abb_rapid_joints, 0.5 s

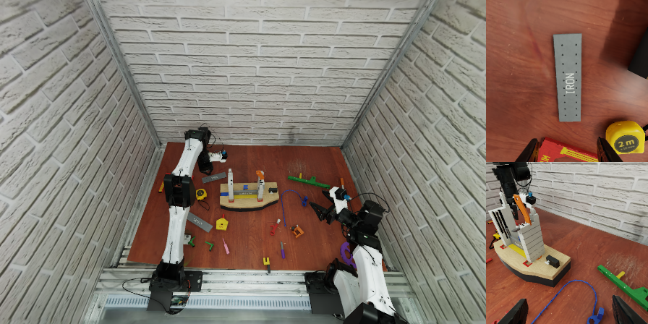R joints -23 43 24 -4 -60 -22, 265 -257 212, 75 62 -21, 64 -77 2, 76. L joints -7 146 148 -89 4 65, 489 232 94, 4 -7 -100, -95 -30 -1, 51. Camera -107 56 915, 62 -1 -79, 1 -100 2
T_ROB_R: MoveAbsJ [-22.6,43.4,23.5,-4.0,-59.9,-22.5], vmax, fine, tool0;
T_ROB_R: g_MoveTo 75.7;
T_ROB_L: MoveAbsJ [-7.0,145.9,147.6,-88.7,3.8,65.0], vmax, fine, tool0;
T_ROB_L: g_MoveTo 51.5;

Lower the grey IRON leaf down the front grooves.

T_ROB_R: g_MoveTo 75.4;
T_ROB_L: MoveAbsJ [-6.7,146.4,140.8,-84.3,0.5,64.3], vmax, fine, tool0;
T_ROB_L: g_MoveTo 51.7;
